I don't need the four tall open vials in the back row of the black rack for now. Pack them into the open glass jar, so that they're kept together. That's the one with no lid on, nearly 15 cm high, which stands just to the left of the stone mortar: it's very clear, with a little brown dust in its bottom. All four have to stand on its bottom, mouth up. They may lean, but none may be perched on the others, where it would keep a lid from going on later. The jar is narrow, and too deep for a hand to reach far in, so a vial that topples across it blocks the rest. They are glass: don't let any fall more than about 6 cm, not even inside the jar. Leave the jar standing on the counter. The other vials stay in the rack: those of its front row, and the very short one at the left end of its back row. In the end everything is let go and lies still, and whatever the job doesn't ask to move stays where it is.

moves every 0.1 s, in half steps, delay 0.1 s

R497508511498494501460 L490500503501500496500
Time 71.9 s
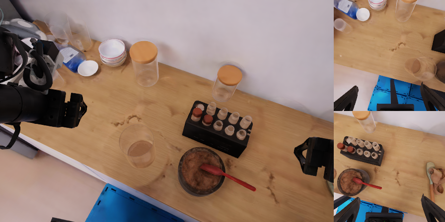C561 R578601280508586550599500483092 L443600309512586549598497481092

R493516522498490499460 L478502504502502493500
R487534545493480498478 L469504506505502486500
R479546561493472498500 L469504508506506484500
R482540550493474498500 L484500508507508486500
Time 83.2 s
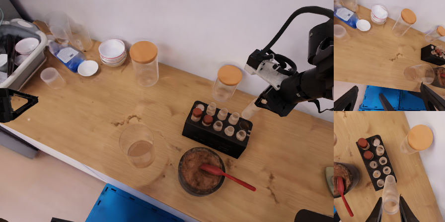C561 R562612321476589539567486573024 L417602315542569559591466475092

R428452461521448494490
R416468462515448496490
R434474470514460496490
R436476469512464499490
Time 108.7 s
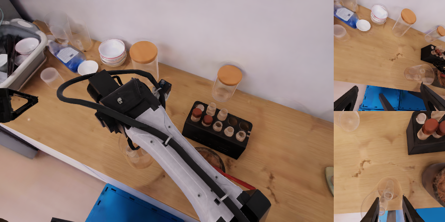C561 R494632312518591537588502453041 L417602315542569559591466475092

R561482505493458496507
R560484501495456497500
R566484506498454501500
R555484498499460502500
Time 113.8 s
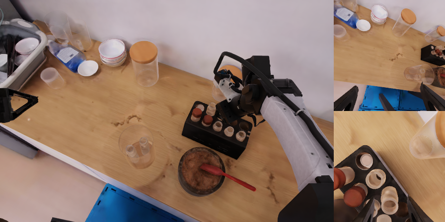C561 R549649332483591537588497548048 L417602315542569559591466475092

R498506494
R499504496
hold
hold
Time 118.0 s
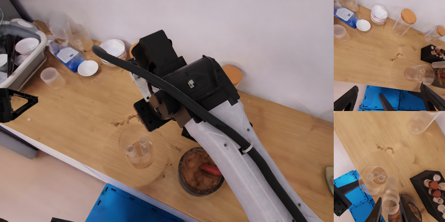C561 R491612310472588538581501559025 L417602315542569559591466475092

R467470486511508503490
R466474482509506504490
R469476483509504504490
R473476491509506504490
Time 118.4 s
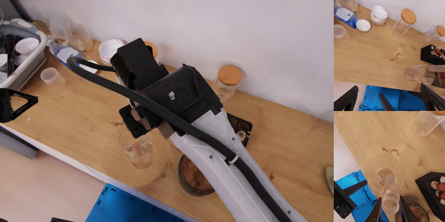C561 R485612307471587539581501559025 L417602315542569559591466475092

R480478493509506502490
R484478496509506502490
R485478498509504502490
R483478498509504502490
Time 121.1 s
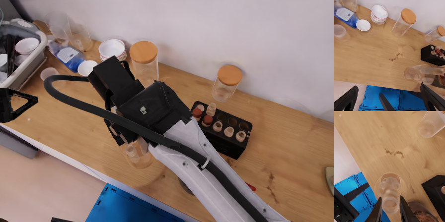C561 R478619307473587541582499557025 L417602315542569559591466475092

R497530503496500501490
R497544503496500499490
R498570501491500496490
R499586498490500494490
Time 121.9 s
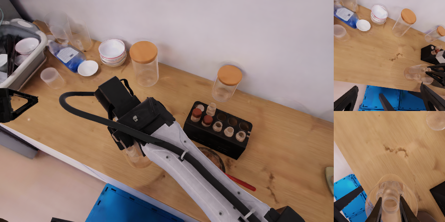C561 R476638310475589538582498557025 L417602315542569559591466475092

R508572492490498494490
R510562491490500494490
R510542491491500496490
R509530494493498498490
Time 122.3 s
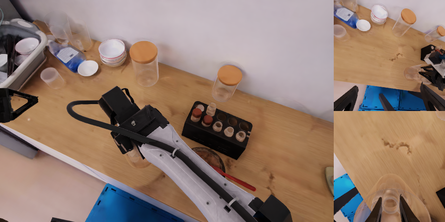C561 R477645309477590536582498557025 L417602315542569559591466475092

R509522494496498499514
R509520494496498499507
R508518492493500498500
R509516494
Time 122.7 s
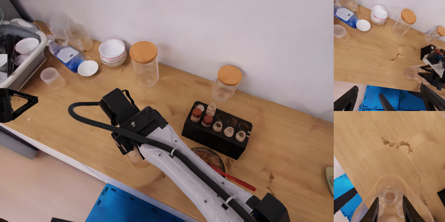C561 R476646309477590536582498557031 L417602315542569559591466475092

R507514494
R509514494
R507514494
R505500497
R504484499
R501448502
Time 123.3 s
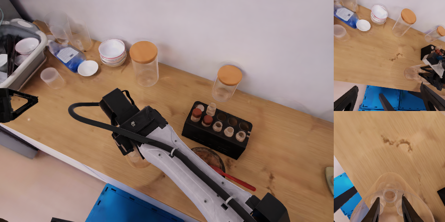C561 R477646308479591535582498557031 L417602315542569559591466475092

R499420504
R527410518499510504500
R557414528497518503500
R578454535494520500500
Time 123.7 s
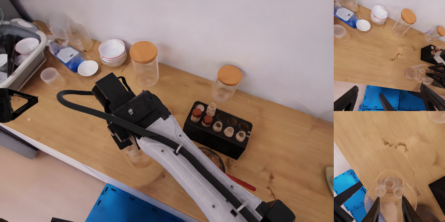C561 R479633308480592534583498556031 L417602315542569559591466475092

R585484542494520502500
R586508535494516500500
R562510517494508500500
R565510510491506498500
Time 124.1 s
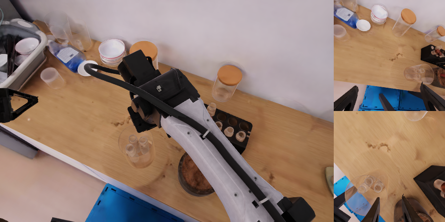C561 R494630316485593534590498544031 L417602315542569559591466475092

R571502512494506500500
R585502515494508500500
R570500508496506501500
R570494506496504501513
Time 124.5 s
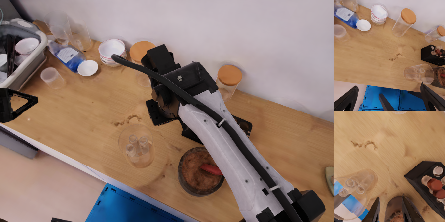C561 R503632320489594533592498539031 L417602315542569559591466475092

R572488508497504503513
R582486514499506502506
R568486507
R566488506499504502500
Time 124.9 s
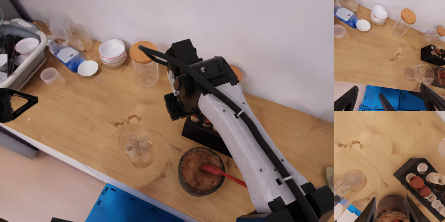C561 R514633324491594532594498534044 L417602315542569559591466475092

R572490506496504501500
R581492510496506501500
R565490510
R560494517499504502500
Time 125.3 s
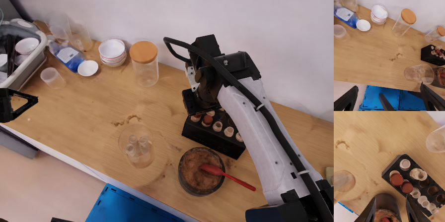C561 R528633327494595530596497527044 L417602315542569559591466475092

R565502520499504502500
R571512527497506503500
R565542528494506502500
R542558526494502502500
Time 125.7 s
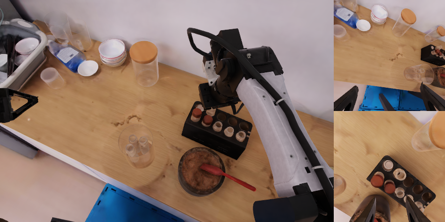C561 R539634331496595531598497522044 L417602315542569559591466475092

R521552517
R509558504492498502500
R502558501492496502500
R502556499492498502500
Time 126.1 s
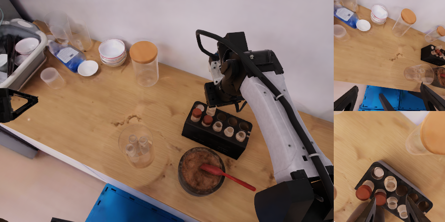C561 R540639335497595532598496521044 L417602315542569559591466475092

R503552497490498503500
R503548495490498503500
R502540493492498502500
R502538493492498502500
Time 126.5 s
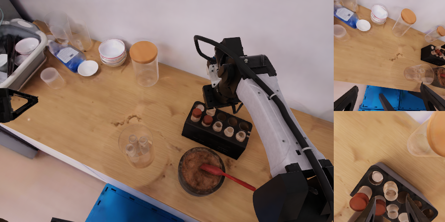C561 R540644336497595532598496521044 L417602315542569559591466475092

R504536493492498502500
R505538495492498502500
R503542495492498502500
R504538493492498502500
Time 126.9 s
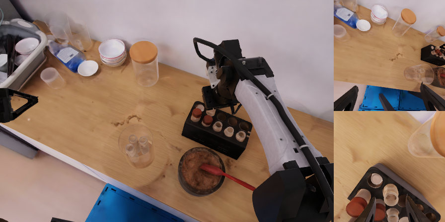C561 R540646337497595532598496521044 L417602315542569559591466475092

R504532491492498502500
R504524491492498502500
R504524491494498502500
R504522491495498503500
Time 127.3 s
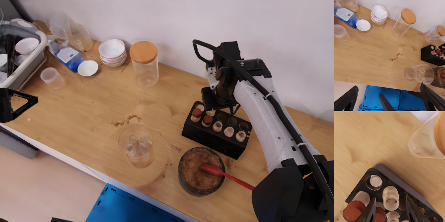C561 R540647337497595531598496521044 L417602315542569559591466475092

R504522491494498502500
R503518489494498502500
R504518491495498503500
R506518490495498503500
R504518491494498502500
R503518489494498502500
R504516491494498502500
R506518490494498502500
R506516490494498502500
R506516490494498502500
R506516490494498502500
R504516491494498502500
R504516491494498502500
R504516491494498502500
R504516491494498502500
R504516491495498503500
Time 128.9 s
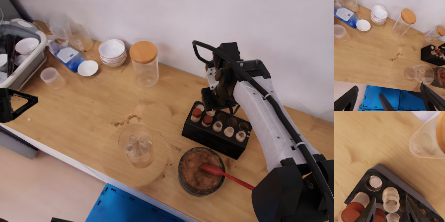C561 R540648337496595531598497522044 L417602315542569559591466475092

R504514493
R503508495
R501504498
hold
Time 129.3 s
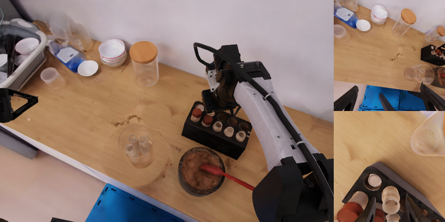C561 R540650336496596529597498522044 L417602315542569559591466475092

hold
hold
hold
hold
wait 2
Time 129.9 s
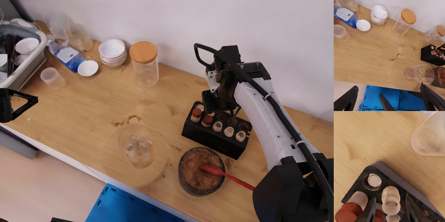C561 R540650335495596529597498522044 L417602315542569559591466475092

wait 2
R500498500500500500472
R500498500500500500472
R501498502500500500487
R501498502500500500488
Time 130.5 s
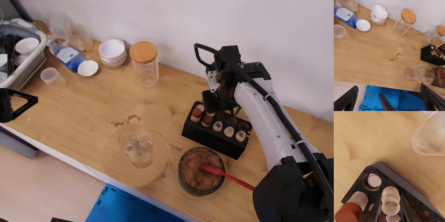C561 R540650335495596529597499522028 L417602315542569559591466475092

R501498502500500500488
R501498502500500500488
R500482506
R499468513
R498438515
R499416513
R501396510510500499490
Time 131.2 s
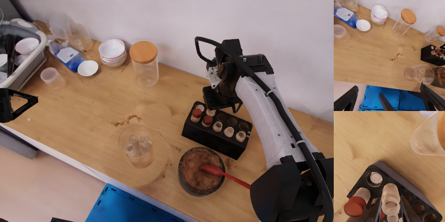C561 R540643336495596526597499523028 L417602315542569559591466475092

R500390506515498500490
R499380496523496502490
R496372486530494503490
R478368462530492504490
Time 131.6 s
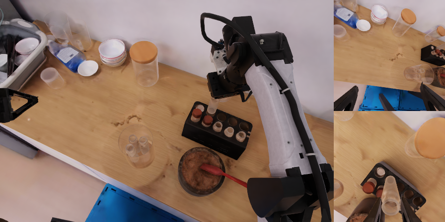C561 R540629336494595532597498524028 L417602315542569559591466475092

R459340445535490507490
R464366451531492506490
R444410451519492508490
R433452451508492506490
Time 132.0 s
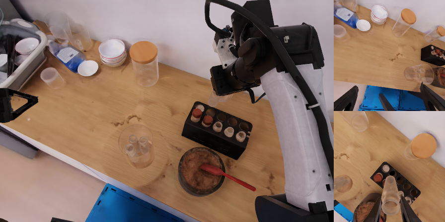C561 R537611330490589545596497527028 L417602315542569559591466475092

R419470445502494506490
R438472454503496505490
R442468453503500505490
R442470451503502505490
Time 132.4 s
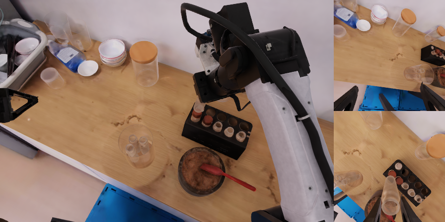C561 R526611324486590541595499533028 L417602315542569559591466475092

R428474445503500503490
R444476453
R447474454505502503490
R446476452505504503490
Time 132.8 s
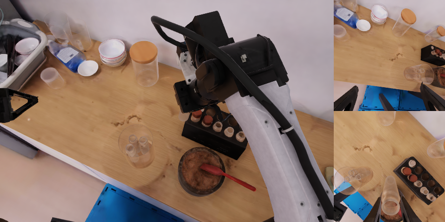C561 R515611317484591538593502536028 L417602315542569559591466475092

R432476447505502503490
R448474458505502503490
R451476457505504503490
R448476454505504503490
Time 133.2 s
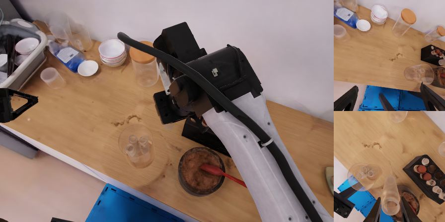C561 R504612311482591537593503538028 L417602315542569559591466475092

R438478446
R452478453505502503490
R465480460505504503490
R472478466507506502490
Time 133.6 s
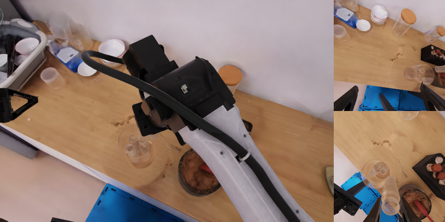C561 R494612305481592535592504540028 L417602315542569559591466475092

R470476466507504502490
R473474470507504502490
R481474474507504502490
R484474479509504502490
